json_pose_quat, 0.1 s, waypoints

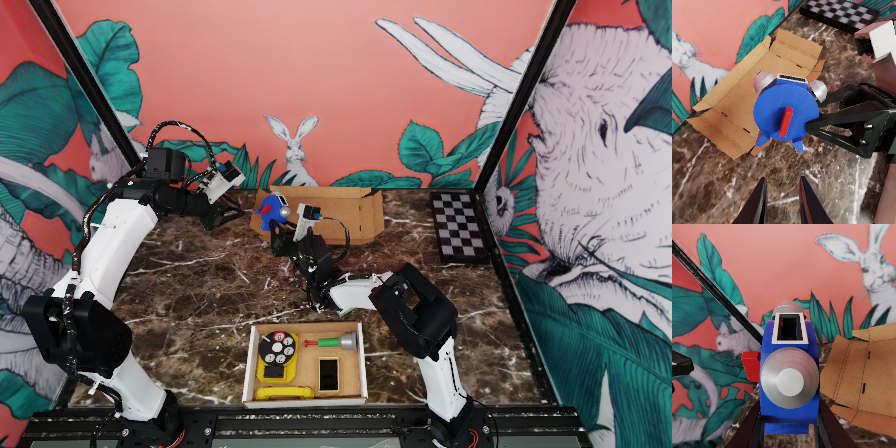R 431 80 201, 84 55 0, 44 -67 -60, 32. L 418 167 268, 44 -62 -65, -84 -55 -4, 25. Camera -126 -58 870, 64 -1 -77, -1 -100 0
{"right": {"position": [0.431, 0.080, 0.201], "rotation": [0.407, -0.705, 0.023, -0.580], "gripper": 0.032}, "left": {"position": [0.418, 0.167, 0.268], "rotation": [0.182, 0.795, -0.440, 0.375], "gripper": 0.025}}

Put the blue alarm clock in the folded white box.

{"right": {"position": [0.442, 0.083, 0.189], "rotation": [0.406, -0.697, 0.029, -0.591], "gripper": 0.010}, "left": {"position": [0.432, 0.160, 0.260], "rotation": [0.155, 0.732, -0.522, 0.410], "gripper": 0.026}}
